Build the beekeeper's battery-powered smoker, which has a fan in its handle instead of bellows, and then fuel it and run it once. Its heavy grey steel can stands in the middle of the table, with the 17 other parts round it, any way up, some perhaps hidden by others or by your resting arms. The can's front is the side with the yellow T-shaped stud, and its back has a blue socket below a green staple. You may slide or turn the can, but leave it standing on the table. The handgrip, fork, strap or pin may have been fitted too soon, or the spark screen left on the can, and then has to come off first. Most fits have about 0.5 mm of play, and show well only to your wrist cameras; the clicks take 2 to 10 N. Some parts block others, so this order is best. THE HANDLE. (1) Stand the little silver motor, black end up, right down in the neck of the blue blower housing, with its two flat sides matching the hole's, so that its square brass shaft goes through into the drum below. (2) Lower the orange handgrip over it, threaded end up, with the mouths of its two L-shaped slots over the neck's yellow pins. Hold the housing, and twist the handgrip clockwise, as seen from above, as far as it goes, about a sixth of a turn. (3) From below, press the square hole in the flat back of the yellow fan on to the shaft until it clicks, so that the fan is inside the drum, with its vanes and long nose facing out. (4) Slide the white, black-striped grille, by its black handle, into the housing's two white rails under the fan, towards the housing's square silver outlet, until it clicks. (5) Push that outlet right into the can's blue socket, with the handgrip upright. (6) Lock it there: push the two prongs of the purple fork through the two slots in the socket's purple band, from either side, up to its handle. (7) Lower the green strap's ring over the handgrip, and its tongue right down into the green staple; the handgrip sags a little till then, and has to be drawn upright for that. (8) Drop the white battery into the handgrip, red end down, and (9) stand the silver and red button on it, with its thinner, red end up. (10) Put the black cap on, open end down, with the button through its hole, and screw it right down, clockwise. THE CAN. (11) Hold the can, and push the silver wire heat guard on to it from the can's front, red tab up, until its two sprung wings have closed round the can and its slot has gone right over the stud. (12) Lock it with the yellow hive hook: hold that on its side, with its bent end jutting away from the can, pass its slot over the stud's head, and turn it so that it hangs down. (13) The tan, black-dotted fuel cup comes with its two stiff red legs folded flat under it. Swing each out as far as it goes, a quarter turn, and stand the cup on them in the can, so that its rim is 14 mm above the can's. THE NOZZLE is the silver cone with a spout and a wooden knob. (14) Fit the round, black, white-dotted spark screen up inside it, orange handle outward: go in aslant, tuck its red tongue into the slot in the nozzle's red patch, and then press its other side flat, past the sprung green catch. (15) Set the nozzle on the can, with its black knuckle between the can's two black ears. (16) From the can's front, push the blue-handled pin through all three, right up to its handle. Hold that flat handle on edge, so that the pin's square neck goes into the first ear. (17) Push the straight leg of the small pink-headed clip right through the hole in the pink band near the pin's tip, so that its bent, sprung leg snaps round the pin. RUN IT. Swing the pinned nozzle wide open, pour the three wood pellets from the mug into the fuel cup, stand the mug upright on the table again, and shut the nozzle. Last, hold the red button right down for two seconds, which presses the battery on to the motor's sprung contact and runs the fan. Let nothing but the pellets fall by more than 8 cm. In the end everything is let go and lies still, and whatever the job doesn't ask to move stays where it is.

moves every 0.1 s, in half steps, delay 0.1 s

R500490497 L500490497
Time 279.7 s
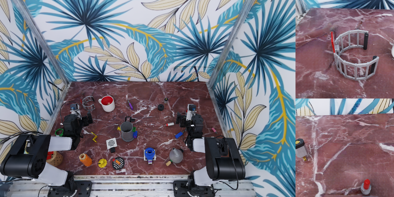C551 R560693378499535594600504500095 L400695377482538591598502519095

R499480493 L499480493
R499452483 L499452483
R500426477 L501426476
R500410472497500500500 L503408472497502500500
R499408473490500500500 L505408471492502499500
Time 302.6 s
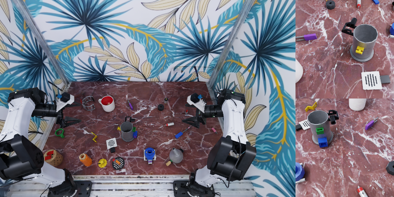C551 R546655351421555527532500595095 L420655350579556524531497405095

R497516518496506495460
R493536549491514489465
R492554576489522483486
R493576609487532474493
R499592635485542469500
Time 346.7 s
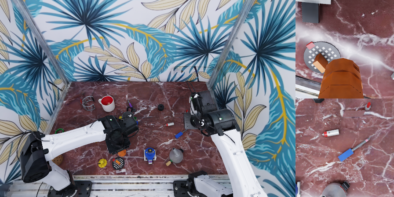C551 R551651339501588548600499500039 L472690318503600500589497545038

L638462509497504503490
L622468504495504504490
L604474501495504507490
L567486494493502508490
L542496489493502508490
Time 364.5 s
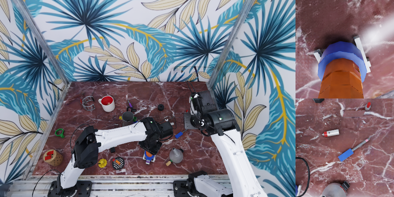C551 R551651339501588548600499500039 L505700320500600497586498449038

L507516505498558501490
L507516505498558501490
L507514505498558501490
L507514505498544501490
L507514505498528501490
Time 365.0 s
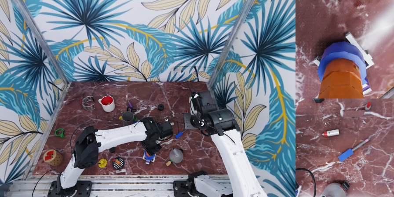C551 R551651339501588548600499500039 L505700320499600498561498421038

L507514505498514501490
L508514504498508501490
L507514502
L507514502
L507514502
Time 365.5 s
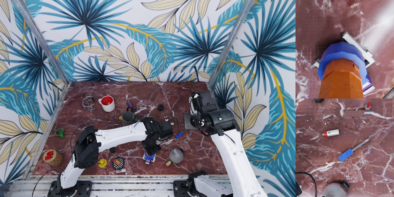C551 R551651339501588548600499500039 L505700320499600498555498416038

L505514503
L505514503
L505514503
L507514502
L507514502
L505514503
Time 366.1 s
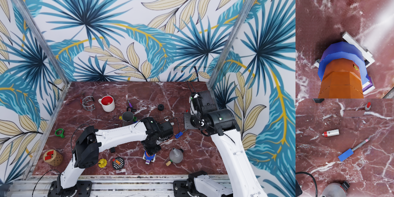C551 R551651339501588548600499500039 L505700320499600497554499416038

L505514503
L505514503
R500500500500500500491 L505508503
R500500500500500500491 L505502503
R500500500500500500495 L505486503
L504470502
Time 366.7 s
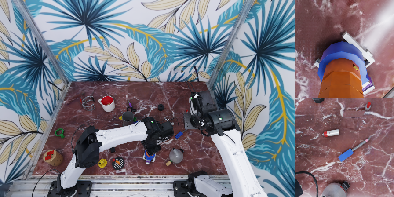C551 R551651339501588548600499500031 L505700320498600497553499416038

L504446502502498493490
L500422500506498485490
L481402502513494474490
L467380506518488465490
R486508496499494498500 L432364514525476461490
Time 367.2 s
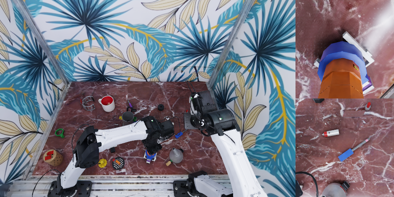C551 R551651339501588548600499500031 L505696320501600498554498416038

R472514491499488498500 L413362526528466462490
R438530483498472494500 L388380537529454469490
R414544477497460493500 L373396541526448479490
R391554473498450491500 L365408540526444484490
R383558473498446491500 L358410538524444485490
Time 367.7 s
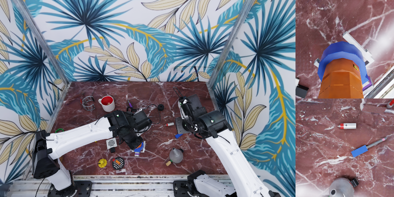C551 R541655336494589545599498516031 L487678322515598510567498426038

R373562474500444490500 L352412533524444488490
R369564478500442490500 L345412531524444491490
R366566480500440490500 L343414529524444491490
R363564480501438492500 L341420526522444492490
R359564478501436494500 L341422523522446495490
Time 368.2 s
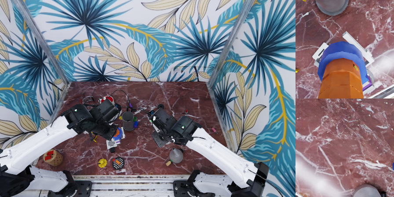C551 R513669327482592534580494559031 L457662330515595528590499456038

R355564473499432496500 L341424520522448495490
R354566469496430495500 L347426518522450495490
R351564466496428495500 L355424517525454495490
R346556465497426500500 L385440513525466495490
R341548466497424503500 L411460508522476495490
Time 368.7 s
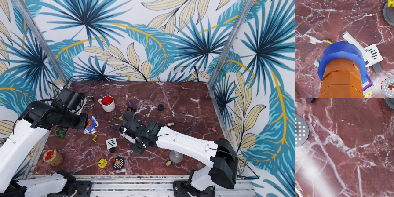C551 R486685321478596520547492588031 L426652336503592539600500493038

R342548463497424503500 L451484503519490495490
R345552461494422499500 L474502503516496495490
R355554458493424498500 L495498507515502496490
R368554455492428496500 L500484510517502496490
R402550458493440495500 L501474514520500496490
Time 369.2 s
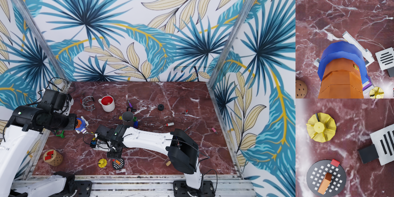C551 R455697316474596505504496600031 L416654335500592540600499502038

R430546461495450494500 L500474513520500496490
R466538468495466494500 L500476510517500496490
R485530476495480494500 L501476507517500496490
R498522478495488494500 L501476507517500496490
R498518481496492495500 L498476507517498496490
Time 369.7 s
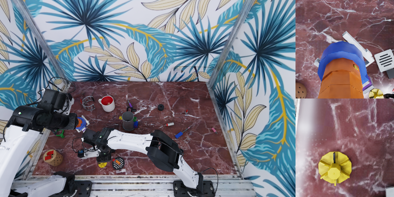C551 R443704312475597498482497598031 L417654336501591541600499501038

R499514483495492497500 L498476507516498497490
R499512483495494497500 L498474507516498497490
R499512483495494497500 L498474507516498497490
R500512484496496495500 L498474507516498497490
R499512486496496495500 L498474507516498497490
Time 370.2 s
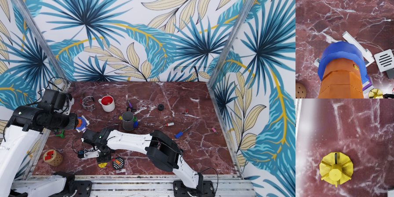C551 R443705312475597498480497598031 L417654336501591541600499501038

R499512486497496497500 L498474507516498497490
R500512484497496497500 L498476507516498497490
R500512484496496495500 L498480507514498499490
R500512484496496495500 L498486507510498500490
R500512484496496495500 L498494507
R500512484496496495500 L498496507
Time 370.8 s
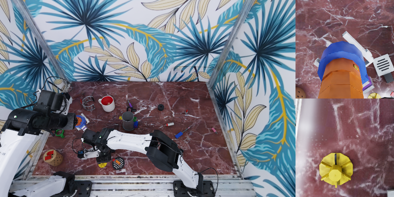C551 R442705312475597498480497598031 L417651336502589546600497501038

R500512484496496495500 L498496504
R501510486497496497500 L498496504
R502506490 L498496504
R502502496 L498496504
L498496504
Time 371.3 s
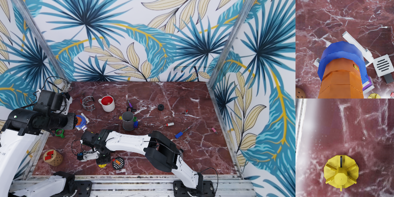C551 R442706310476597496479498598031 L417651336502589546600497501038

L498496504
L498498504
L498498504
hold
hold
hold
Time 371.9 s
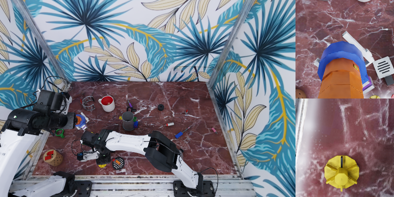C551 R442706310476597496478499598031 L416650337501588547600498501038

hold
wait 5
R496504498
R492512496
R489520496
R489528493
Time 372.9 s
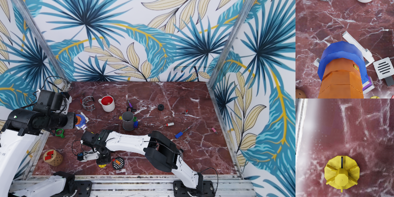C551 R442707310476597496478498598031 L416651337501588548600498502038

R493528495
R493530495
R495528497
R493526498
R495528497
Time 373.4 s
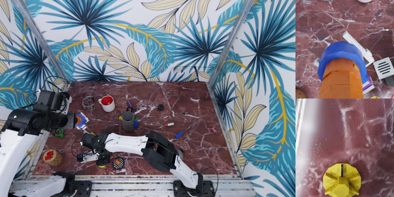C551 R441710309475597496478498597031 L416651337501588548600498502038

R495528497
R495530497
R496524495
R497518497
R497514497
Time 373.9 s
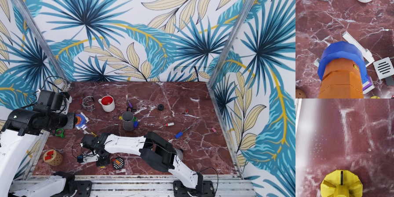C551 R440713309475597496477498597031 L416651337501588548600498502038

R499512498
R500512497
R500512497
R500512497
R500512497
R500512497
R500512497
R500512497
R500510497
R499504498
hold
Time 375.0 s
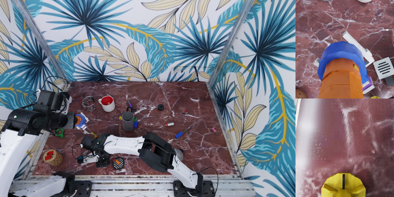C551 R440715309476597496478499597031 L416651337501588548600498502038

hold
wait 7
R497504503
R497510503
R497510503
R497508503
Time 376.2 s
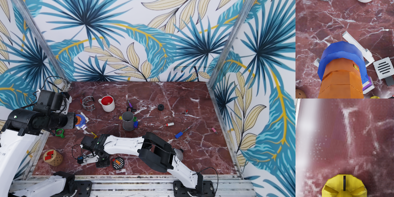C551 R440715309476597496478499598031 L416651337501588548600498502038

R498504501
hold
hold
hold
hold
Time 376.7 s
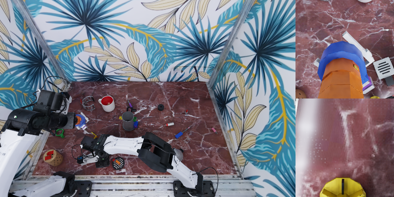C551 R439716309476597496478499598031 L416651337501588548600498502038

R503502500
R503502500
R504504499
R503504497
R503502497
R503502497
R504504499
R504502499
R504504499
R504504499
R504504499
R504504499
R504504499
R504504499
R503502500
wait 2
R502500499497500500474
R502500499497500500474
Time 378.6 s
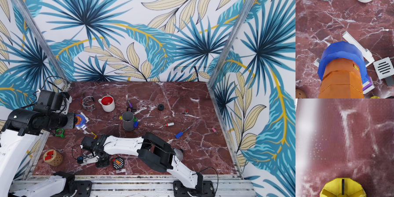C551 R439716309476597496478498598025 L416651337501588548600498502038

R500500500497500500488
R502500499497500500492
R502500499497500500492
R502500499497500500492
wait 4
R502490499
R502482499
R503456503498502501490
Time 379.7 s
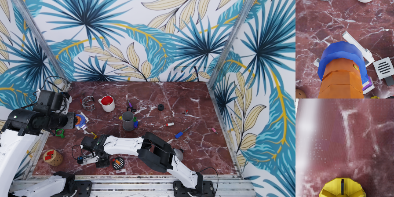C551 R439716309476597496478499598014 L416651337501588548600498502038

R503430507498504504490
R513396523492512512490
R523364538485520520490
R539332561476534527490
R552314571471540534490
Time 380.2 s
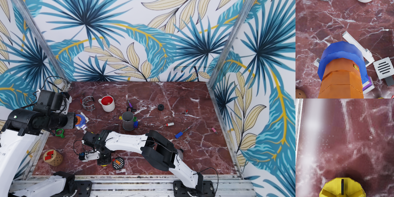C551 R443708311476597491484506599014 L416651337501588548600498502038

R561316569464544535490 L507500499500500490490
R566328560461542534490 L513500500499500483490
R567338551457542532490 L531500500501502460490
R564336551455540534490 L547500501502502442490
R563326552458540537490 L565498501503502421490
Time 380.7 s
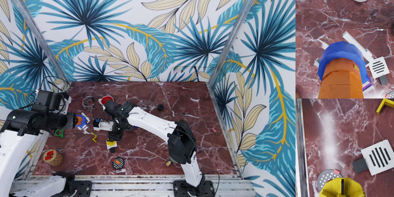C551 R456681329456588481513527595014 L417651336508588547599489503038

R564320551459542538490 L582492503504506407490
R568318546458540537490 L595486506507508397490
R570320541458540537490 L602478508508510393490
R565340535452540533490 L604468508511510393490
R558370527445538527490 L602460508513510392490
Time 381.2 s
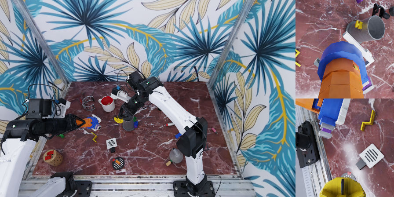C551 R469652346433571480533553578014 L427656336548574548581442509038

R541420513431534517490 L593454507514510396490
R526460507421532510490 L583446507515510401490
R517494496410532503490 L572440509517510409490
R512504496406532501490 L566436508516510418490
R510502497407534503490 L561434505518512426490
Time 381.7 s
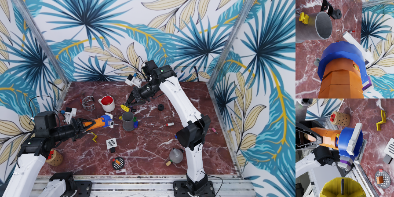C551 R476641352423558474543578544014 L439658336575541552542410510038

R508506501407534503490 L555432502518512434490
R507508505406534501490 L546432499519512441490
R505502509410534503490 L537432498518510446490
R503500510416534504490 L529434497520508458490
R502500512418532504490 L520440496520506468490
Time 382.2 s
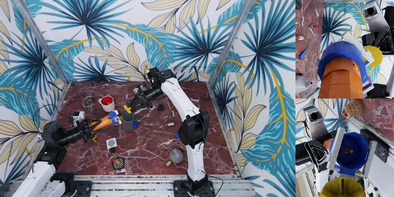C551 R479648353416540462550583476014 L449656337586507551502400509038

R498486507438528506490 L512446498519502479490
R494464502456522510490 L506456498516502487490
R489448493479514512490 L503466497512502493490
R487440490494508512490 L503476497510502497490
R487446487503504513490 L503480497509502498490
